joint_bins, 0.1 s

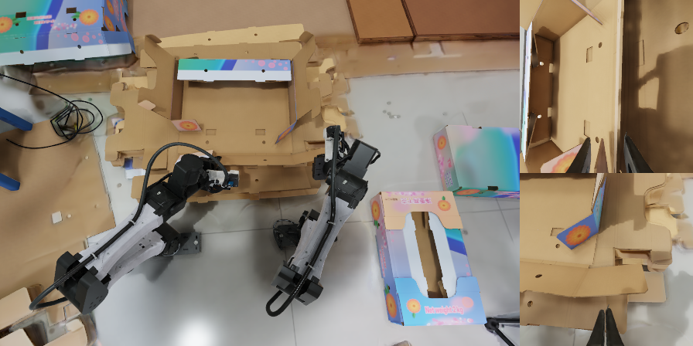R joints -34 40 53 -68 -28 -26, 187 -259 227, 68 11 -72, 6 -99 -10, 0. L joints -42 46 29 -19 -2 65, 218 45 166, 63 -52 -58, -66 2 -75, 28. Camera -151 -29 1017, 36 -6 -93, -8 -100 3

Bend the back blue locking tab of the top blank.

128 128 128 128 128 128 0 128 138 127 138 128 128 82
